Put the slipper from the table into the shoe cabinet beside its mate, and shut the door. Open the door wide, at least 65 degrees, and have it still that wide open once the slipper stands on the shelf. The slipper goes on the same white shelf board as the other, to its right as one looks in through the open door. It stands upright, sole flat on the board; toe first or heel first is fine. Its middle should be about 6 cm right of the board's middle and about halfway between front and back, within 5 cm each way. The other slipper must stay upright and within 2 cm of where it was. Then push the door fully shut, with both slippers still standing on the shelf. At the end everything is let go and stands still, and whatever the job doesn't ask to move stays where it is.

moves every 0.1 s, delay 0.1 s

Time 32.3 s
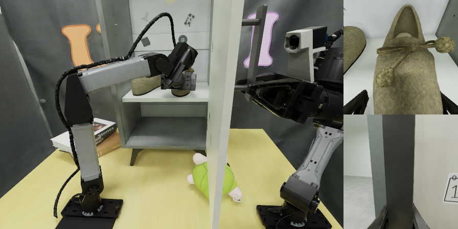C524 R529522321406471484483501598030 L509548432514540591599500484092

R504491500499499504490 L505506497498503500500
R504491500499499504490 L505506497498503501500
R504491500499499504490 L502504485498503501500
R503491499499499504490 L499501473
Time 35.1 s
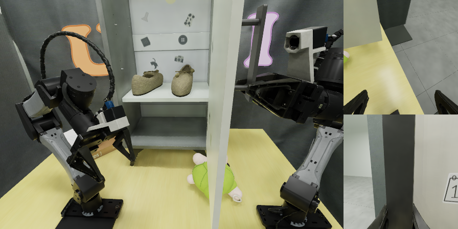C524 R529522321406471484483501598030 L465569323557561445442482420092

R503491499499499504490 L463513454492537499500
R503491500499499504490 L466510460492533498500
R504491500499499504490 L473505469493526498500
R504491500499499504490 L480502476493520498500
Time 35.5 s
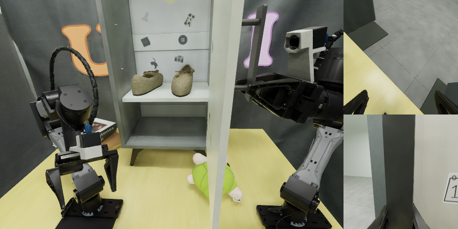C524 R529522321406471484483501599030 L455575312534559427420478445092

R504491500499499504490 L489498485495513498500
R503491499499499504490 L493498490496508498500
R503491499499499504490 L496498494497505498500
R503491500499499504490 L497499495498504498500
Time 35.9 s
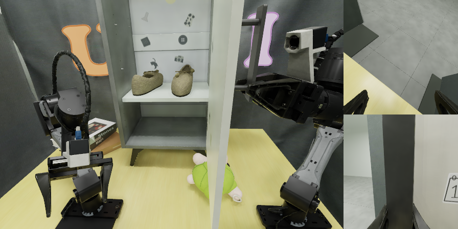C524 R529522321406471484483501599030 L453574309528556422415477452092

R504491500499499504490 L497500496498503498500
R504491500499499504490 L497500496498503499500
R504491500499499504490 L498500497498503499500
R503491499499499504490 L499499498
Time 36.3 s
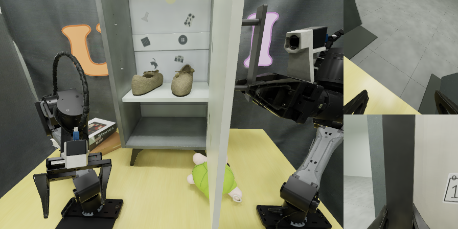C524 R529522321406471484483501599030 L452574308527555421414477455092

R503491499499499504490
R503491500499499504490
R504491500499499504490
R504491500499499504490
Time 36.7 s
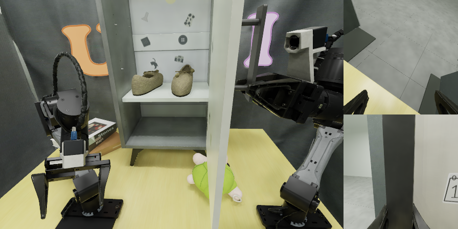C524 R529522321406471484483501599030 L452574308526554420413477456092

R504491500499499504490
R503491499499499504490
R503491499499499504540
R503491500499499504540
R503492500498498503538
R497508496499498496507
R492517493501498492500
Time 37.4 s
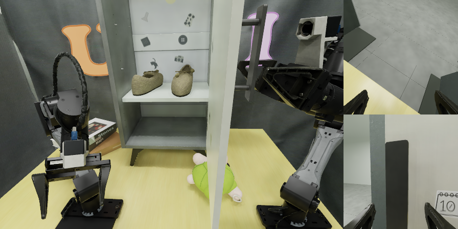C524 R533514322410460485483500599073 L452574308526554420413477456092

R491519494501498491500
R491519494501498491500
R492517494502499492500
R482514497502503494500
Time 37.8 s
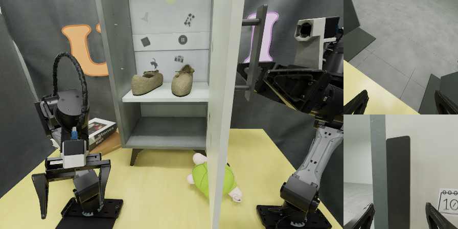C524 R532517321408464483481501598073 L452574308526554420413477456092

R472509502501508496500
R454504510500516498500
R441500516500522500500
R433497525499526502500
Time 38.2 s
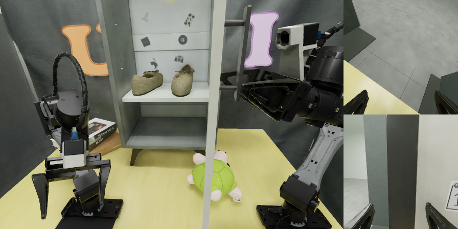C524 R518520321405469493493499600073 L452574308526554420413477456092

R431495533499529503500
R437489543499530505500
R441485550499531507500
R449479558498532509500
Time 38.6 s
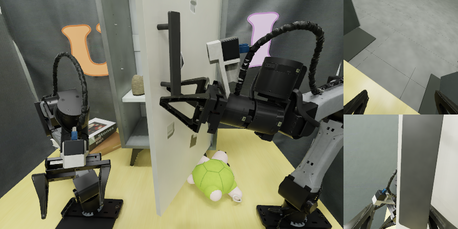C524 R492525330405474519521496598073 L452574308526554420413477456092

R452479561499533509500
R457482566500533507500
R461485570500533506500
R466488574500533505500
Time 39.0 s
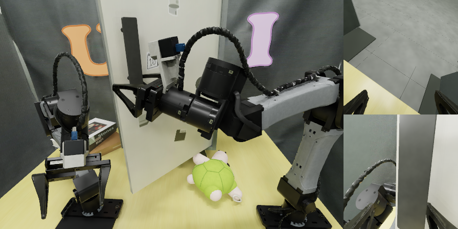C524 R472523348417470547550498587073 L452574308526554420413477456092

R470489576500533504500
R475492579501533503500
R480494580501533502500
R487496579501532501500
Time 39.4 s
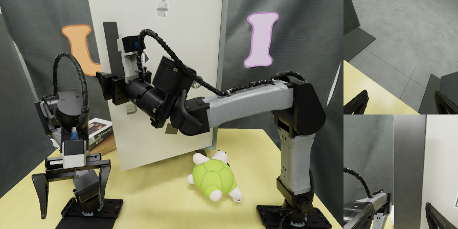C524 R459521372437467570575500567073 L452574308526554420413477456092

R492498577500531500500
R498500566500527499500
R502501556500524498500
R503503545500520497500
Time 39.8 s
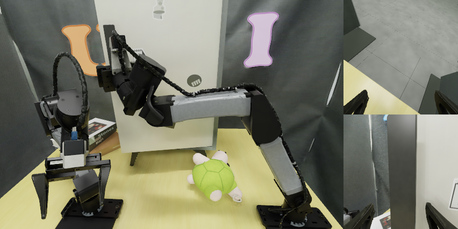C524 R456520394460466585590502543073 L452574308526554420413477456092

R503504538500517497500
R503505531500512496500
R503507528499508495500
R502507525499506495500
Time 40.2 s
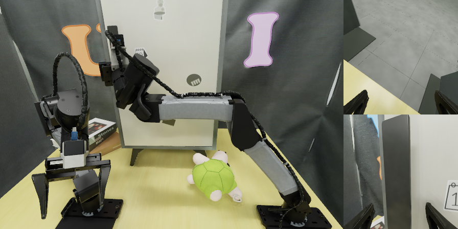C524 R457519404471465589595503532073 L452574308526554420413477456092

R501507523499504495500
R501508522499504496500
R502509521499504496500
R502509521499504496500
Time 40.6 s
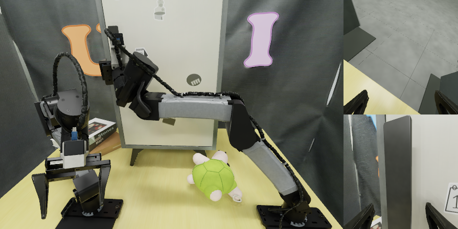C524 R456519404470465589595502533073 L452574308526554420413477456092

R503509521500504496500
R503509521500504496500
R503509521500504496500
R503510521499504496500
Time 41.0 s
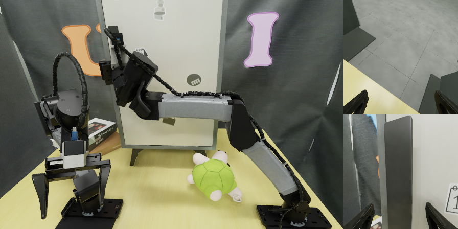C524 R456518404470465589594502533073 L452574308526554420413477456092

R503510520499504496500
R503510512499504497500
R502510504499504497500
R505512495499505497500
R507515486499505497500
R510517476499504497500
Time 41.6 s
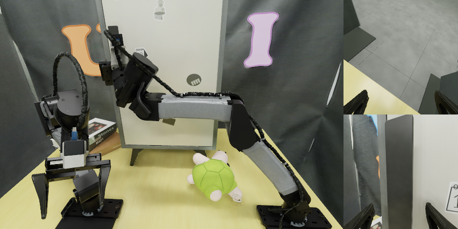C524 R456522404471466589595500531073 L452574308526554420413477456092

R515509468499503499500
R521496463
R526484462501501506500
R526481470501501507500
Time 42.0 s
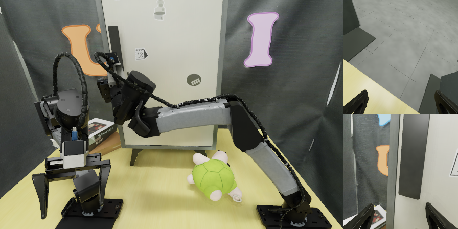C524 R455530396470469590595494530073 L452574308526554420413477456092

R524484477501502506500
R519487485500502504500
R514489488
R512488490
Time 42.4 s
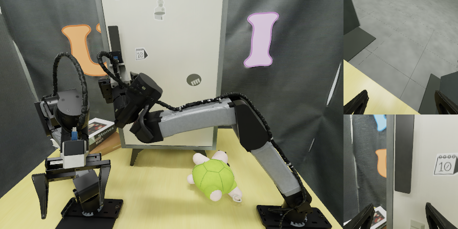C524 R459529393472467590596498528073 L452574308526554420413477456092

R511488491
R510488490
R510488490
R508489492
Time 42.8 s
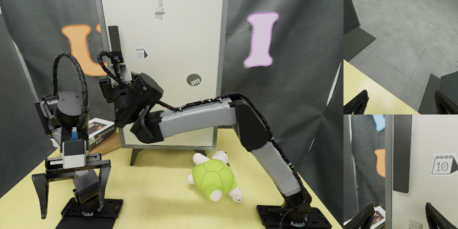C524 R460528392473467590596498528073 L452574308526554420413477456092

R506492495
R502498499
R499504501
R497505501
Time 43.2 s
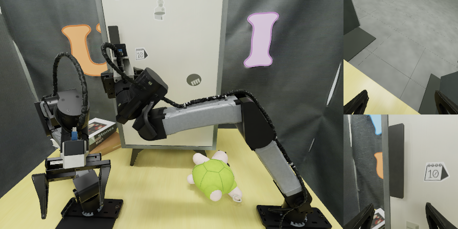C524 R462525390474466590596500528073 L452574308526554420413477456092

R497504500
R498502500
R498502500
R498502500
R498501500
R498502500
R498502500
R498501500
R498501500
hold
R498501500
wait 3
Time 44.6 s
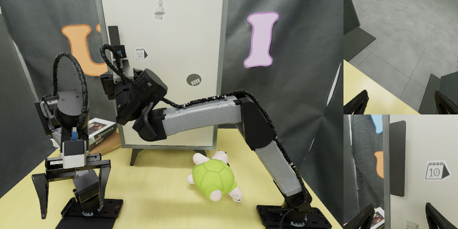C524 R462526390473467590596499528073 L452574308526554420413477456093

hold
R499502500
R499503500
R498503500
R499503500
R499503500
hold
